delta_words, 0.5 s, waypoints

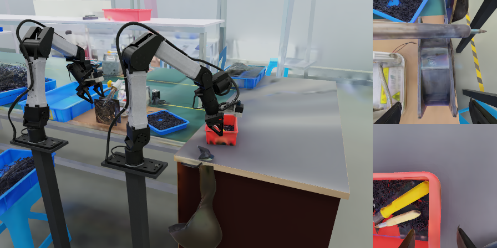R 134 486 1066, 36 93 8, -14 14 -98, 44. L -428 447 1348, 58 76 -29, -46 1 -89, 75. Camera 556, 0 40 92, 100 0 0

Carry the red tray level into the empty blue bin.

R right 2 down 12 tipaway 0 close 5 L right 15 down 16 near 11 tipnear 1 ccw 2 tipleft 1 close 1
